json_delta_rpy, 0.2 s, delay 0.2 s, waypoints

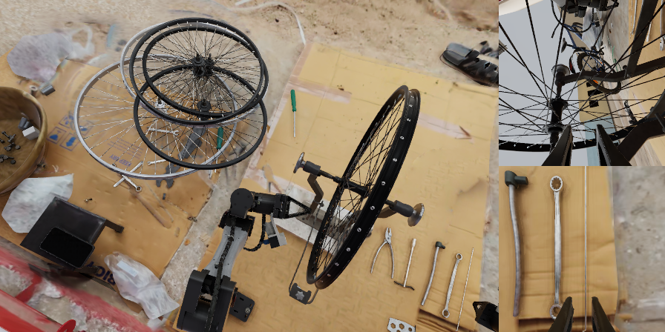R 345 -502 85, 42 4 -91, 0 -100 -4, 20. L 303 101 299, 31 -95 3, 29 6 -96, 26. Camera 52 143 1040, 36 19 -91, 47 -88 0

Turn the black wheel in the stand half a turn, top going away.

{"right": {"position": {"x": 4.2, "y": -2.0, "z": 17.6}, "rotation": {"roll": -1.5, "pitch": -1.9, "yaw": -0.1}}, "left": {"position": {"x": -11.2, "y": -12.1, "z": 17.4}, "rotation": {"roll": 3.8, "pitch": -10.9, "yaw": -2.1}, "grip": 0.29}}
